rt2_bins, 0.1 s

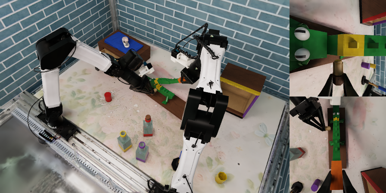R 399 -107 205, 6 41 -91, 99 -16 0, 18. L 361 31 70, 30 -68 -67, -9 -72 69, 19. Camera -164 -296 817, 51 35 -78, 57 -82 0

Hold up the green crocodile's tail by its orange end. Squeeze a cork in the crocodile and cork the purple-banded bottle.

0 128 128 128 128 128 128 217 128 128 128 128 128 128 238
